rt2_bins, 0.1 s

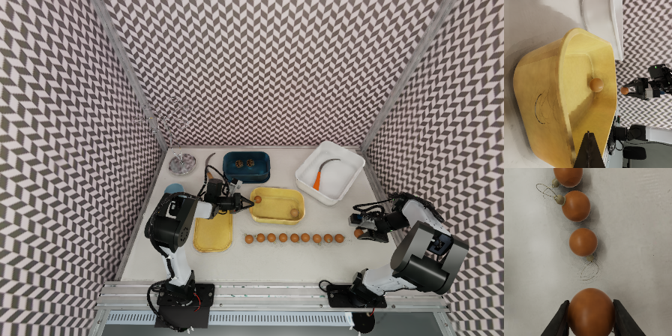R 205 -359 81, 6 43 -90, 99 -15 -1, 36. L 336 74 76, 16 -93 -32, -17 -34 92, 0. Camera -111 64 882, 63 1 -78, 1 -100 0

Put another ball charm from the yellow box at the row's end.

0 128 131 121 128 128 127 172 128 128 128 128 128 127 255
